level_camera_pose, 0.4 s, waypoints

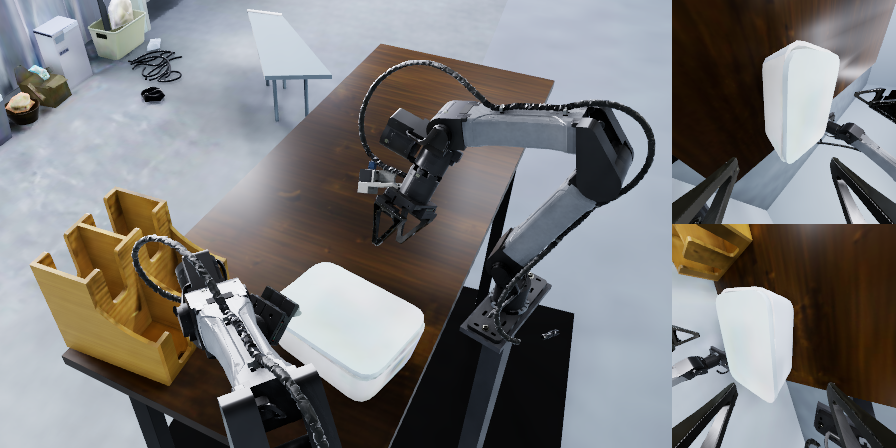R 98 780 867, -45 83 -33, 53 54 65, 92. L -87 778 631, 41 75 52, 47 -66 59, 93. Camera 939, 0 65 76, 100 0 0
R525695467455583467553554565092 L478694408541575552547434559093

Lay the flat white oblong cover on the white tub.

R524692466453581465550558565093 L477694405540577550546436562093
